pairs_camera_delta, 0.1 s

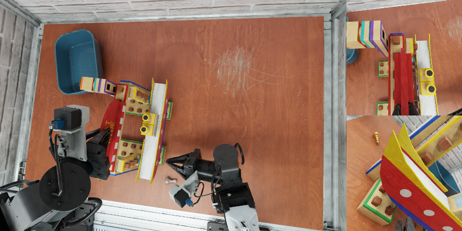R -7 142 582, -90 -9 43, -20 -79 -58, 4. L -150 38 418, 22 -59 78, 98 16 -15, 6. Camera 696, -17 -10 -98

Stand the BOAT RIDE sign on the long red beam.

R: position x=+0 y=+0 z=+0 rotation rx=-0.1 ry=+0.0 rz=+0.0 grip=+1 | L: position x=-5 y=-6 z=-2 rotation rx=+1.9 ry=+0.6 rz=-0.9 grip=-6
